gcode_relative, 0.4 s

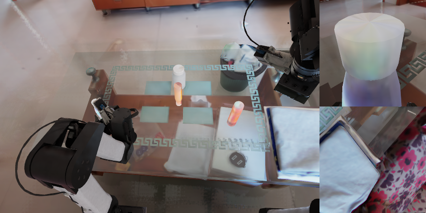R 333 -292 295, 39 -41 -82, 65 -50 57, 80. L 352 319 80, 66 72 -22, 74 -68 -1, 58. Camera -2 -1 700, 52 13 -84, 8 -99 -11

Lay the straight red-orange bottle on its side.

T1 G91 G1 X0.0 Y0.0 Z0.0 A0.0 B0.0 C0.0 S81.3
T2 G91 G1 X0.2 Y-0.6 Z0.0 A0.0 B0.0 C0.0 S54.3
